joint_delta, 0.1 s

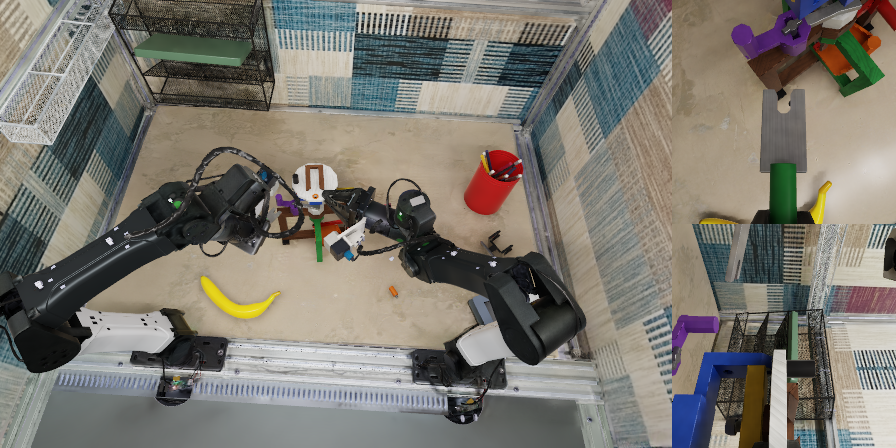R joints 35 81 32 50 -33 -90, 280 -1 237, 39 92 0, 0 0 100, 7. L joints -48 65 69 -67 -11 -17, 200 135 230, 43 -21 -88, -46 -89 -2, 11. Camera -184 -28 946, 49 1 -87, 6 -100 2

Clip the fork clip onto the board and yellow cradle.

R500500500500500500493 L443507477564418411489
